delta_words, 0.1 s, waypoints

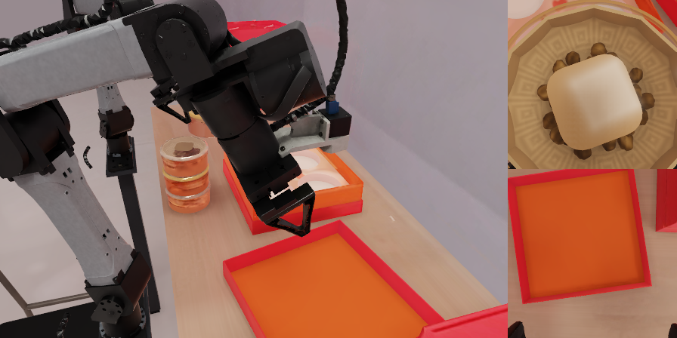R 45 292 372, 44 89 14, 30 1 -95, 93. L -142 340 781, 53 85 -7, -13 0 -99, 87. Camera 586, 0 54 84, 100 -1 0

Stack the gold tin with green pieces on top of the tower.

R right 0 tipaway 0 open 1 L left 31 up 6 cw 1 close 26
